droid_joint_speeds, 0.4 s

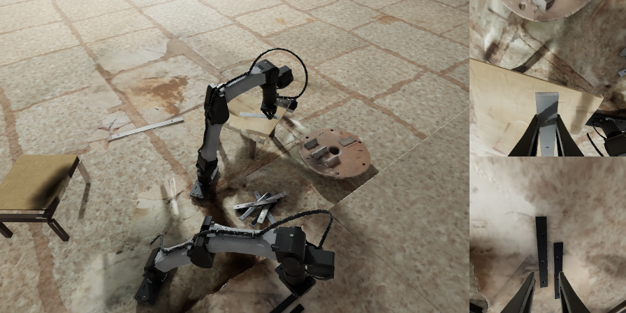R joints 4 135 147 -93 0 -50, 470 -194 188, 17 2 -99, 80 -58 13, 32. L joints 49 103 114 -92 -2 45, 224 492 250, 8 14 -99, 7 -99 -13, 22. Camera 408 -583 1112, -21 66 -72, 95 31 0

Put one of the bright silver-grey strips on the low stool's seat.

[0.00, 0.00, 0.00, 0.00, 0.00, 0.00, 0.65, 0.33, 0.29, 0.35, 0.00, 0.02, 0.62, 1.00]
